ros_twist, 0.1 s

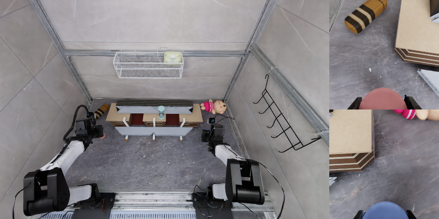R 364 -335 86, 76 -6 -65, -8 -100 0, 42. L 364 357 134, 73 10 -67, 14 -99 0, 43. Camera -125 -53 888, 65 -1 -76, 0 -100 0

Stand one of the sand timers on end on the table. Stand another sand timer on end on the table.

right_twist: {linear: {x: 0.000, y: 0.000, z: 0.000}, angular: {x: 0.00, y: 0.00, z: 0.00}}
right_gripper: {position: 0.037}
left_twist: {linear: {x: 0.003, y: -0.002, z: -0.089}, angular: {x: 0.00, y: 0.08, z: 0.04}}
left_gripper: {position: 0.036}
